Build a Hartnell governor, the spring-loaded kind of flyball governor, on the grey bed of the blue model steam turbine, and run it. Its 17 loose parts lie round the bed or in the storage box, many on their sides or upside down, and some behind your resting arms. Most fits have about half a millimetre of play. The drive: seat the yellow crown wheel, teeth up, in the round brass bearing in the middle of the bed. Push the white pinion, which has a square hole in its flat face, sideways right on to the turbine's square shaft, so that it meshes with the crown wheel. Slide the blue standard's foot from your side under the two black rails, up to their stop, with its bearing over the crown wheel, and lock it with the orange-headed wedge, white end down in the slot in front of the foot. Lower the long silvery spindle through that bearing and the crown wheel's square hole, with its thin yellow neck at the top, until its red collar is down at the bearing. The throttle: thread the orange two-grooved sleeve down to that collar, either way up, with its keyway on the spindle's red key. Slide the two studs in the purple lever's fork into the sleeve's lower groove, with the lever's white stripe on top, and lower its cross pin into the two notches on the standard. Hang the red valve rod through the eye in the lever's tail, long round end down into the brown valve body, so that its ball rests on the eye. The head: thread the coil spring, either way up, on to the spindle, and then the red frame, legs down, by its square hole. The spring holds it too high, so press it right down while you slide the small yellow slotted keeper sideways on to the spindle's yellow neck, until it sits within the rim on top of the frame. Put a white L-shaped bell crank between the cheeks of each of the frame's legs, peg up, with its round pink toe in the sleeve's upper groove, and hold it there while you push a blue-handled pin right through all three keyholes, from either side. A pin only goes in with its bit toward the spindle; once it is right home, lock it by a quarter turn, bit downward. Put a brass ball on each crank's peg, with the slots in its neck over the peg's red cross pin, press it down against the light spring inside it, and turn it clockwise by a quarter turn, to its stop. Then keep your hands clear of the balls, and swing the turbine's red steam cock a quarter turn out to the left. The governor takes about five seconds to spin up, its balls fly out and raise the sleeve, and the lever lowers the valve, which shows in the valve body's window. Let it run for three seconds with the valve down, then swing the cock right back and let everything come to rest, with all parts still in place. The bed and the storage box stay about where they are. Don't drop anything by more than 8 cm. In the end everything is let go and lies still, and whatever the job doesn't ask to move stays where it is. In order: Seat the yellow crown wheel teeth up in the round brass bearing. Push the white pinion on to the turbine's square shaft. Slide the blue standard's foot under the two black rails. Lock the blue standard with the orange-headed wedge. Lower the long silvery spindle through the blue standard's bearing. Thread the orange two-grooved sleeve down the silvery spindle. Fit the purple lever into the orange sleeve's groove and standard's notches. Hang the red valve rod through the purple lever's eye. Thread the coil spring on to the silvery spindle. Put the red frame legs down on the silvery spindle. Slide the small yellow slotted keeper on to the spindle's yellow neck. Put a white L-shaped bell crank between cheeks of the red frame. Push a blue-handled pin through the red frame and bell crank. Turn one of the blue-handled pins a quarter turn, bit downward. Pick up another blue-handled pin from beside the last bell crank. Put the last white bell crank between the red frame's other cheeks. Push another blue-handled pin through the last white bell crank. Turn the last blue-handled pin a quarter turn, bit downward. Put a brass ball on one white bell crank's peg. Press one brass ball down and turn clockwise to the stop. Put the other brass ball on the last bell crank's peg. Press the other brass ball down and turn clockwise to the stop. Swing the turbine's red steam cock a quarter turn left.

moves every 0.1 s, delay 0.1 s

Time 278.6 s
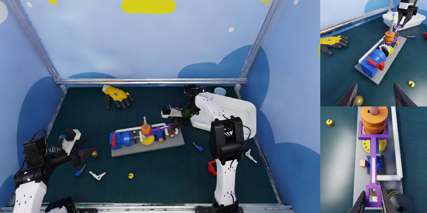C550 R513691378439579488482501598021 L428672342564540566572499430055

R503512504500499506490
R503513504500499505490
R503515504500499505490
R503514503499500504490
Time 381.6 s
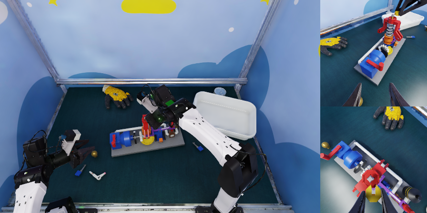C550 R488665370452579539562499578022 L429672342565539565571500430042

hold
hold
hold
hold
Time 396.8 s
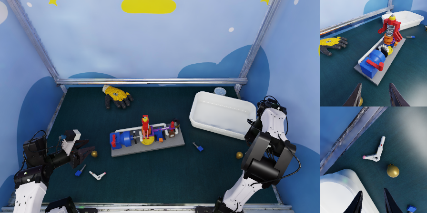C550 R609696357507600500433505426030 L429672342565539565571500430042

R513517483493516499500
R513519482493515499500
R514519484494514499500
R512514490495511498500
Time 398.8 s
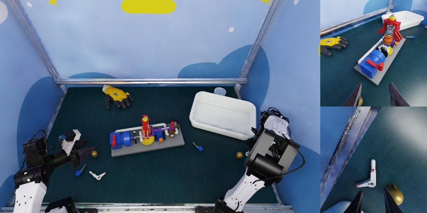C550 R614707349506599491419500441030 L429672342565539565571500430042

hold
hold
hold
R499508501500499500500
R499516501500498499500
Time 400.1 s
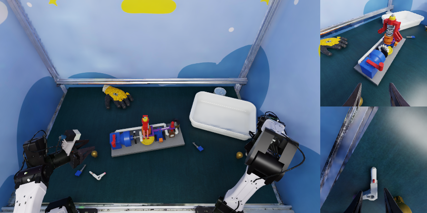C550 R614715349507599492419501442030 L429672342565539565571500430042

R500512498
R501511499
R501508499
R501505499
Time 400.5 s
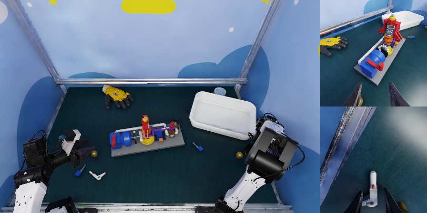C550 R614717349507599491419501442030 L429672342565539565571500430042

R500503498
R500502498
R500502497
R500502498
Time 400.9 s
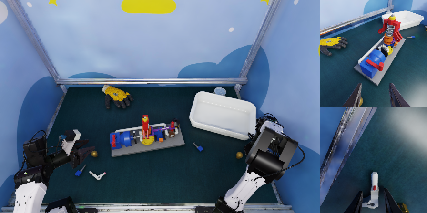C550 R614718349508599492419501441030 L429672342565539565571500430042

R500502498
hold
hold
hold
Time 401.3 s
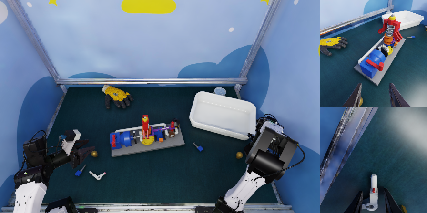C550 R614718349507599491420501441030 L429672342565539565571500430042

hold
R500500500500501500470
R500500500500500500470
R500500500500500500487
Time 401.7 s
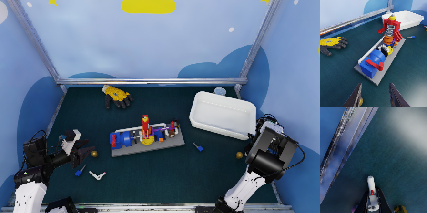C550 R614718349507599491420501440012 L429672342565539565571500430042

R500499500500500500489
R500499500500500500489
R500500500500500500489
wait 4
R496478500500498500490
R492456500500496500490
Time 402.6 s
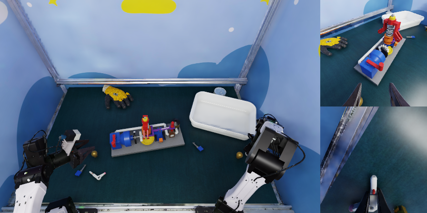C550 R614718349507599491420500440011 L429672342565539565571500430042

R478440502500489500490
R467431505502484499490
R455442504501479500490
R451457500499478501490
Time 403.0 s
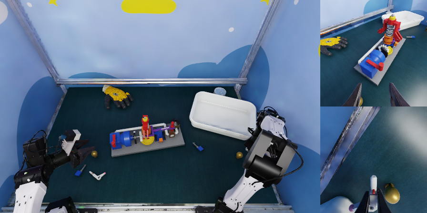C550 R609705351509599493426502433011 L429672342565539565571500430042

R460472497498482502490
R460478497498482501490
R458479499500480501490
R465482499501483501490
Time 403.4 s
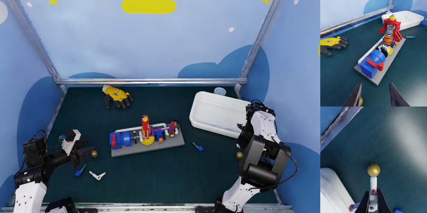C550 R597697351509599493441500420011 L429672342565539565571500430042

R463485496500482501490
R460489494500481501490
R466491495500484501490
R463491495501482501490
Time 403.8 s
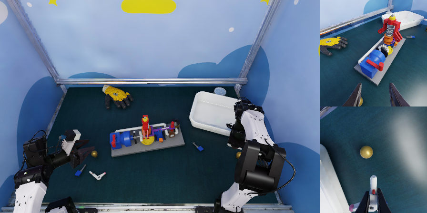C550 R586695352510599494457499410011 L429672342565539565571500430042

R462491494501480501490
R456493492501476501490
R452492493501474501490
R455493493501475501490
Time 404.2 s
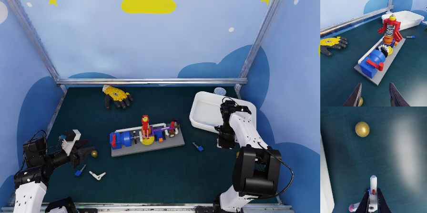C550 R573694351511599496478498403011 L429672342565539565571500430042

R456494493501475501490
R457495491501475501490
R457495491501475502490
R458494492502475502490
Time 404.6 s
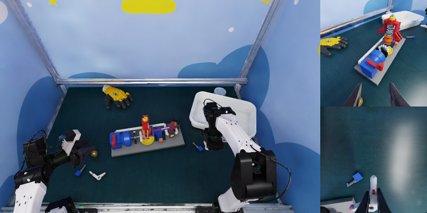C550 R560695349512599498505497400011 L429672342565539565571500430042

R457495493502475502490
R456496492502475502490
R456496493502475502490
R455497493502475503490
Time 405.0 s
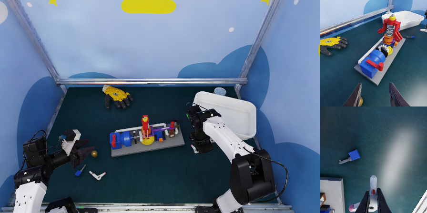C550 R546695346513599500531497405011 L429672342565539565571500430042

R455498494502475503490
R453500494501475503490
R451501494501475503490
R463498498501482503490
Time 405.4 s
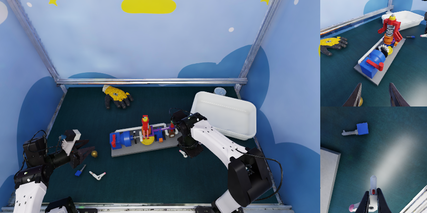C550 R533696343512599503555496417011 L429672342565539565571500430042

R462497498502483504490
R459497496502482504490
R463497496502484504490
R460499493501482504490
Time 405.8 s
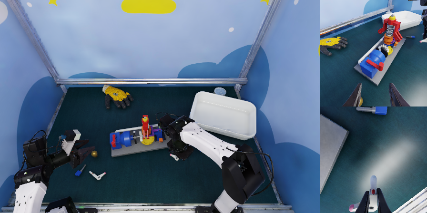C550 R523697341512599505570495429011 L429672342565539565571500430042

R459500492501482504490
R462500493501484504490
R459502489501482505490
R459503486501482505490
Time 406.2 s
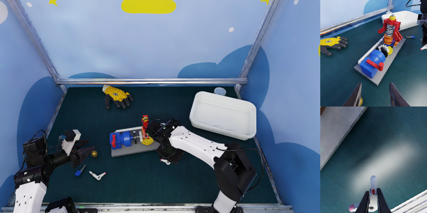C550 R513699337511599506581495442011 L429672342565539565571500430042

R461502487501483505490
R459505484500483505490
R459508483500483505490
R460509483500483505490
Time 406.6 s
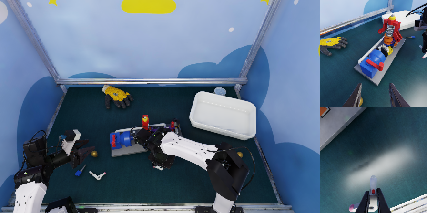C550 R504702332510599508590495457011 L429672342565539565571500430042

R464515483500485505490
R469517486500488506490
R474518488500490505490
R479519488499492504490
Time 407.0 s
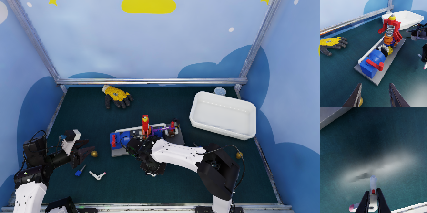C550 R496708328508599510595495470011 L429672342565539565571500430042

R482516489499493504490
R486514492499495504490
R488511494499497504490
R490510495499498504490
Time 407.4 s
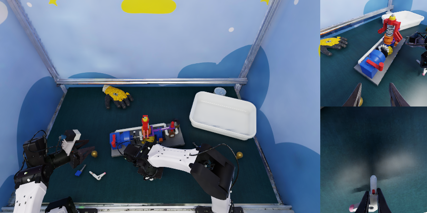C550 R493713326507599510597496475011 L429672342565539565571500430042

R491507495499498504490
R492507495498498503490
R491507495498498503490
R492506494498498503490
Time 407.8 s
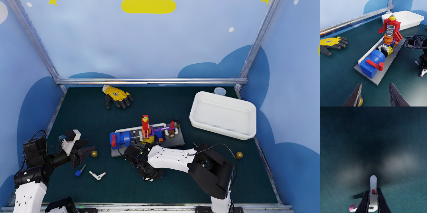C550 R493716326506599511597497476011 L429672342565539565571500430042

R493505494498498503490
R493505494498498503490
R492503494498498503490
R493502494498498503490
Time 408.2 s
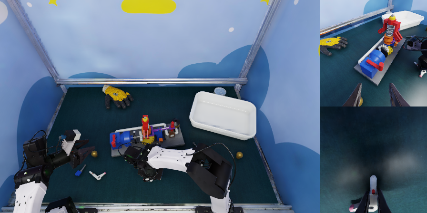C550 R493717326506599511597497476011 L429672342565539565571500430042

R493501494498498502490
R493501494498498502490
R493500494498498502490
R493500494498498502490
R494500494498499502490
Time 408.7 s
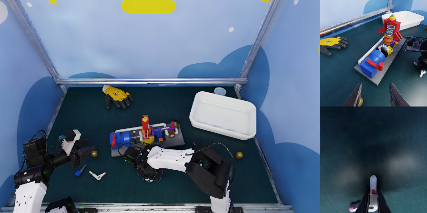C550 R492718326506599511597497476011 L429672342565539565571500430042

R494500495
R496499498
R498499500
hold
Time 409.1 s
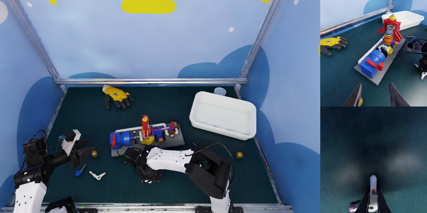C550 R491718324504600509597498477011 L429672342565539565571500430042

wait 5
R500499501500500501518
R500499501500500501518
R500499501500500500515
hold
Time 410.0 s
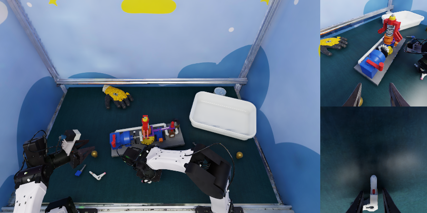C550 R491718324504600509597498477027 L429672342565539565571500430042

hold
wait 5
R505489497499500498500 L511494503493504498489
R508478494499500496500 L522489506487507496489
R508468493499500497500 L531484508482510494494
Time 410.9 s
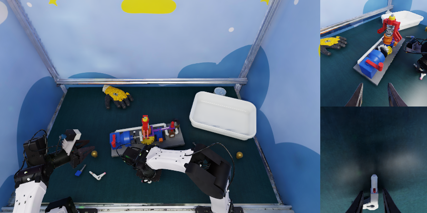C550 R491717324504600508597498477027 L430671342567540563569497428035

R507462493 L532485508479509494500
R511457500499499502500 L530489506479507496500
R515454507498497505500 L528492504479506497500
R517458510497496506500 L523494502482504499500
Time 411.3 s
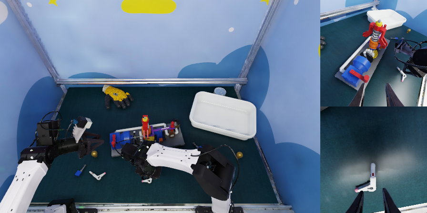C550 R491707324504600508598498478027 L441667346577547544558479421032

R526470516496493509500 L523495501482503500500
R532481518495490511500 L525497500482504501500
R534490517494488511500 L525498500483504501500
R533495517497485513500 L528500500482504502500
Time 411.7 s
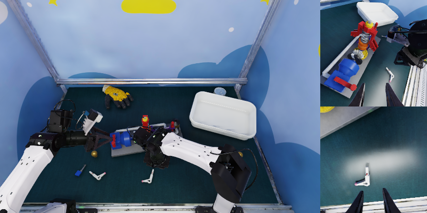C550 R500698332495600504598505480027 L450665347580552530552466422032

R530497517499482516500 L531501498481504504500
R524498513501484515500 L528501498483503504500
R523496515505483517500 L530503496482503506500
R523497516508482519500 L533505495480503507500
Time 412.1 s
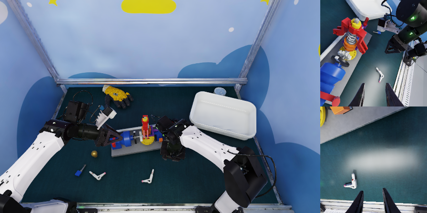C550 R512698338485599500598515488027 L461664347581557515547454424032

R517497511508484516500 L528504495484503507500
R518496513511485516500 L528508493483502508500
R517496512514483516500 L529510489483501510500
R515497510513485515500 L526508491485501509500
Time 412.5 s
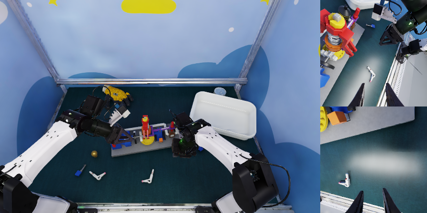C550 R521698342472596502596528499027 L472666345578563500545445429032

R517495511516486514500 L529511488484502511500
R515495511518485514500 L528513487484501513500
R513495508517487512500 L525512489486500513500
R515495510519487511500 L526516483486501514500
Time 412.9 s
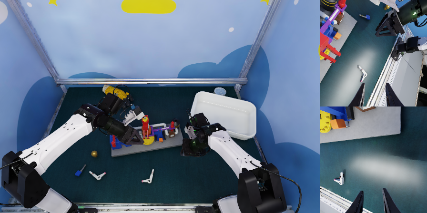C550 R530699345461592509592538510027 L483668342572569487546440435032

R515495510521487510500 L525518482485500516500
R513495508519488509500 L522517484487499515500
R514494508521488508500 L522521481487499518500
R515494508524487508500 L520523479488498520500
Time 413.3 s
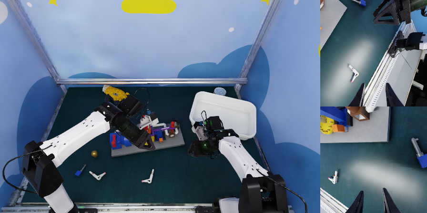C550 R537699347454587519588542522027 L493672337562574476551438441032

R512495506521489507500 L516519483490497518500
R513494506523489505500 L513523481490496521500
R514493507526488504500 L510526481491495524500
R519494505529489502500 L507529484492493526500
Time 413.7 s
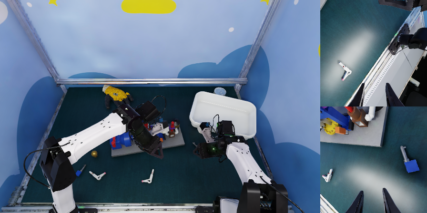C550 R544699348449581529585541534027 L501678331550581468560441446032

R521494505531489500500 L502532484493491528500
R519494505532488498500 L489530492495488529500
R518495505533488497500 L482526500497486529500
R518497505533489495500 L476524505499485529500
